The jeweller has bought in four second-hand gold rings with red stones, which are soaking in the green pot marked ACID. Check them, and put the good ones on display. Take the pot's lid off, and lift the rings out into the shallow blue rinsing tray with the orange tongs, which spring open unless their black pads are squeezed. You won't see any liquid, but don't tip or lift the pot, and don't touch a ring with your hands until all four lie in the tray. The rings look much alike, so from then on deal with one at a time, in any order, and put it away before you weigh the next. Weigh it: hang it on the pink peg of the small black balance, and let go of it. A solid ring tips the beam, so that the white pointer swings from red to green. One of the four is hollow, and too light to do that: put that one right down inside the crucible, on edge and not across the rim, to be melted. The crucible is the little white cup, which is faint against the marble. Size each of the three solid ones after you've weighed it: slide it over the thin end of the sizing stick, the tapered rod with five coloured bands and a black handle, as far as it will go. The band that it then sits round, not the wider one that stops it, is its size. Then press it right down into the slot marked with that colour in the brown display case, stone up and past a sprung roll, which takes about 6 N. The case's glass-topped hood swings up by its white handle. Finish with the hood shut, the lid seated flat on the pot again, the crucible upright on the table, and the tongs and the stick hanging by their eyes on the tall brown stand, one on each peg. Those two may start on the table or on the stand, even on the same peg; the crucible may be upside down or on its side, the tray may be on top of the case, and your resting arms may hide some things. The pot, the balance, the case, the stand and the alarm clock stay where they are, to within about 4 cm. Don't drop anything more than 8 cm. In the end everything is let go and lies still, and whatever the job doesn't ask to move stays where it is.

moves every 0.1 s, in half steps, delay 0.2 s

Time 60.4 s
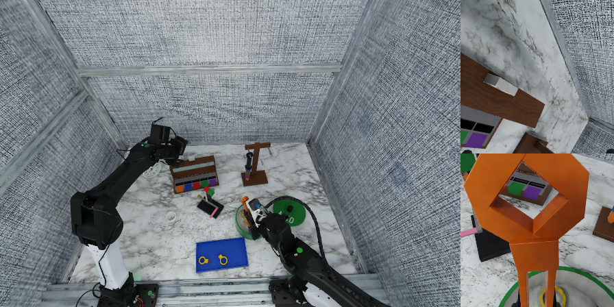C549 R512675328449543574582500557021 L444663395535572560538430561086

R435488450485518529490
R424512432493510523490
R426530420510498507490
R432544417524490494490
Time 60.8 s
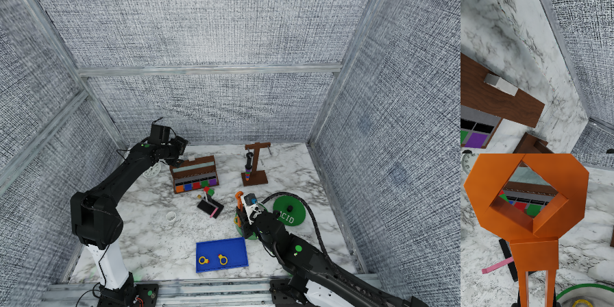C549 R502665322446542573583513555021 L444663395535572560538430561086

R453558439524490492490
R467554459520494496490
R487546488513502504490
R493542499509504508490
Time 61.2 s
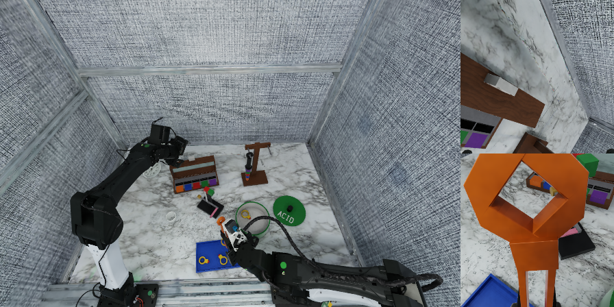C549 R489675306438542567575505566021 L444663395535572560538430561086

R503542503506504505490
R509542502504504498490
R507524504
R504510504504504504490
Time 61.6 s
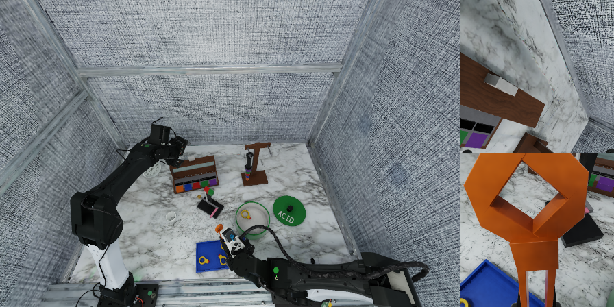C549 R489685304439543567574501567021 L444663395535572560538430561086

R504502504504504504490
R506502503504504504490
R506504503
R506504503
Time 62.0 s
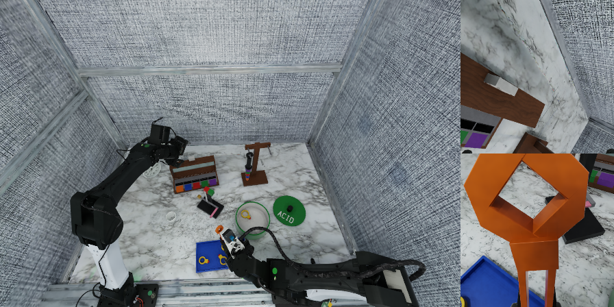C549 R489686304440543567575501567021 L444663395535572560538430561086

R506504503
R504502504
R501500501
hold
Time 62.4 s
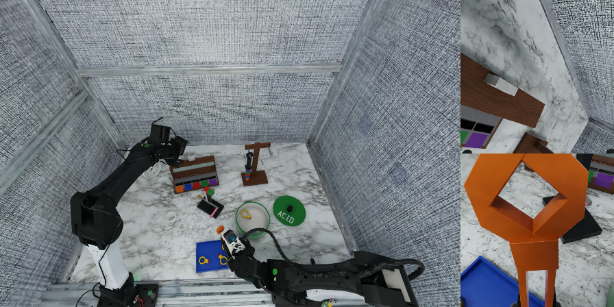C549 R489687305440541569575500566021 L444663395535572560538430561086

hold
hold
hold
R501502499499498499514
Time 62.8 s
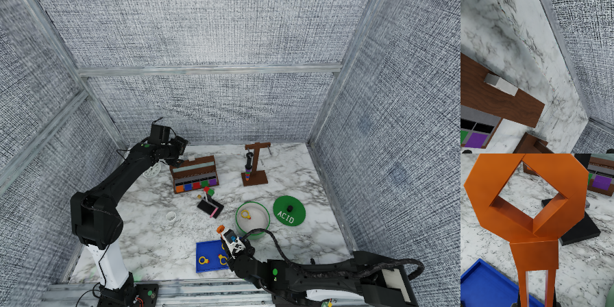C549 R489686305440540569576501565021 L444663395535572560538430561086

R501502499499498499507
R501502499499498499506
hold
hold
hold
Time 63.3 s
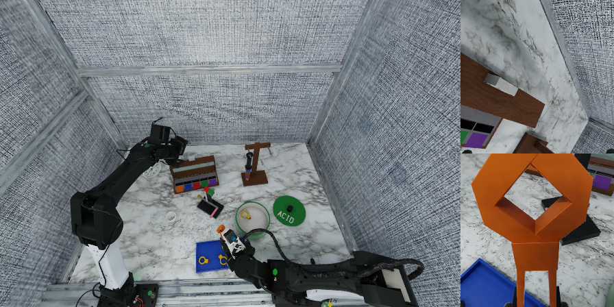C549 R489686305440540569576501565030 L444663395535572560538430561086

hold
R501504499
hold
R508486497498498490500
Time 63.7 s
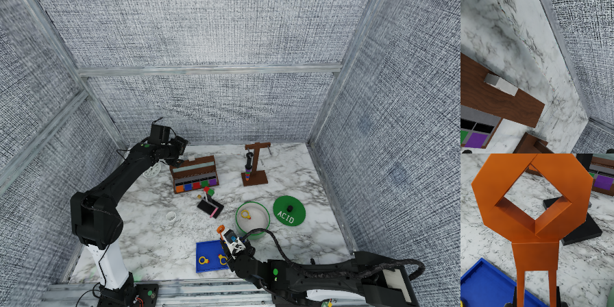C549 R489686305439541568575501566030 L444663395535572560538430561086

R514468494495498482500
R501428496490492496500
R483398501486488512500
R493404529483486525500
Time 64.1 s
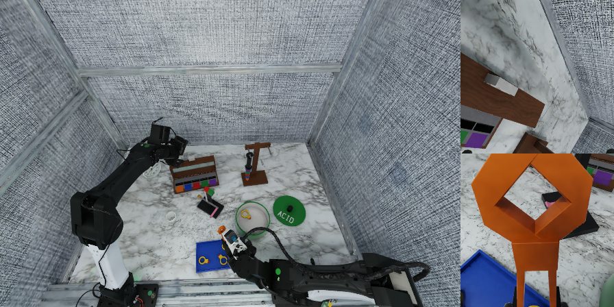C549 R491684304440544567574499567030 L444663395535572560538430561086

R504416552482482532500
R524432572494480524500
R527432575509476516500
R531432571529468504500
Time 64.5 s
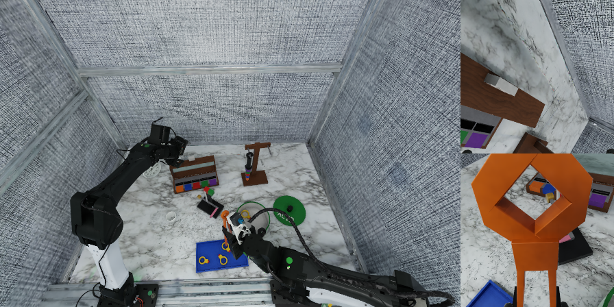C549 R493671312435541564574514566030 L444663395535572560538430561086

R532430572542462498500
R539438573552464493500
R542446573556468491500
R528470552547478499500
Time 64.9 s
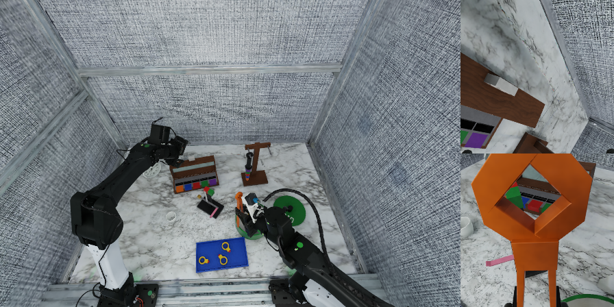C549 R506668328435538565573510568030 L444663395535572560538430561086

R515494535534488507500
R502540507513492506500
R503568494500496503500
R501538499
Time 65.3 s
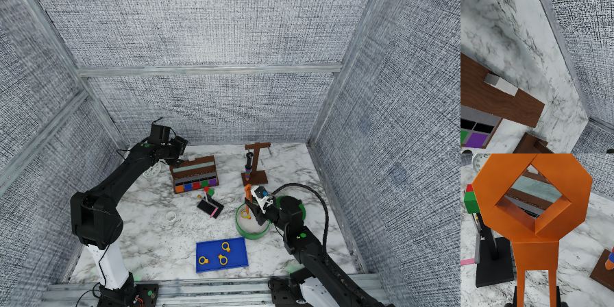C549 R513671336433532567570498571030 L444663395535572560538430561086

R499504504507498504500
R495474512513498506500
R495470512513498506500
R495478509509498505500
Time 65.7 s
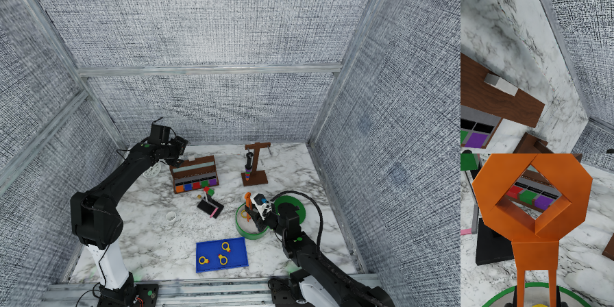C549 R514681335433536565570501572030 L444663395535572560538430561086

R496482507507498504500
R497486506504498504500
R499488504
R497492503
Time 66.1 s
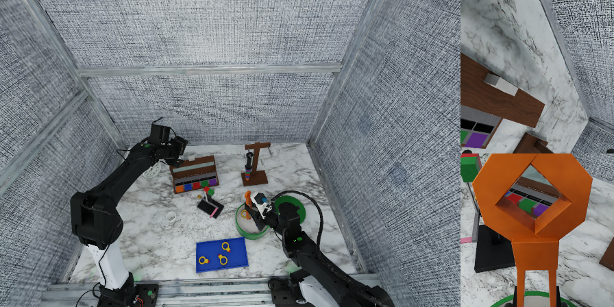C549 R514679335432532566569499572030 L444663395535572560538430561086

R499494501
R499496501
R499496501
hold
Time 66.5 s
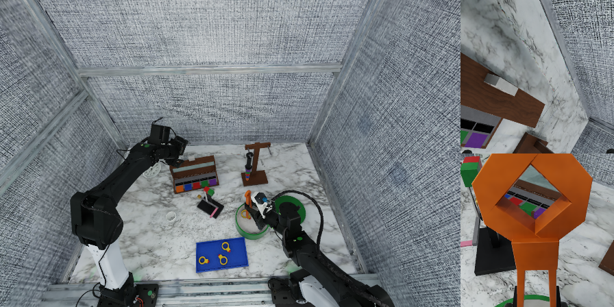C549 R514678336431531566569499573030 L444663395535572560538430561086

hold
hold
hold
hold
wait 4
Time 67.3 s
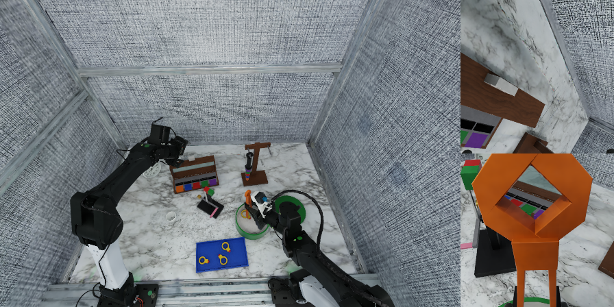C549 R513677336431530566569499573030 L444663395535572560538430561086

R501504501503502503500
R500506503509502505500
R501516501509502505500
R505530497
R507538493500502500500
R507540490496500499500
R507528490
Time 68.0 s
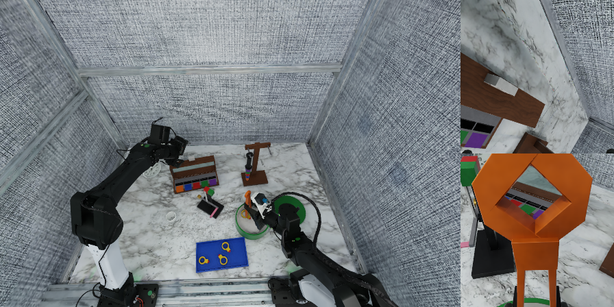C549 R513680337431528566569499572030 L444663395535572560538430561086

R505520491
R505512491
R505512491
R505514491
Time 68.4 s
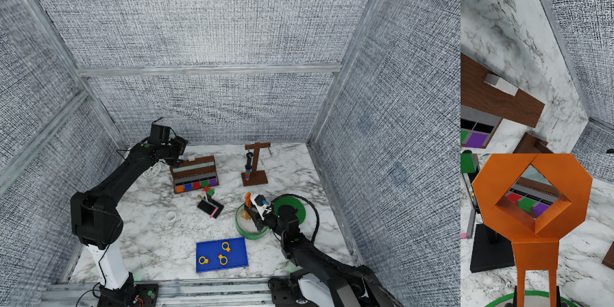C549 R513683336431529566569500572030 L444663395535572560538430561086

R505514491
R504512493
R501508496
R501504499
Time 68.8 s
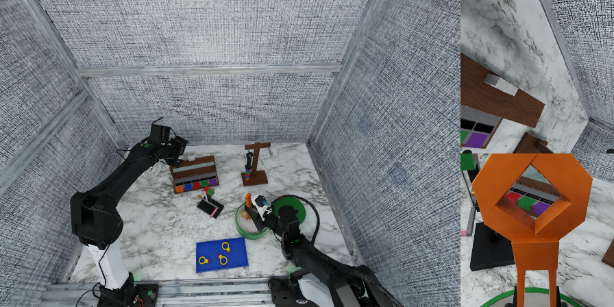C549 R514684336431530566569500572030 L444663395535572560538430561086

hold
hold
hold
hold
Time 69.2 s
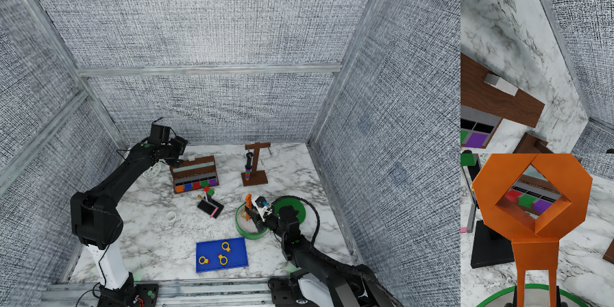C549 R514684335431530566569500572030 L444663395535572560538430561086

R500500500500500500470
R500500500500500500470
R500502500500502500480
R500500500500502500480
R500500500500502500480
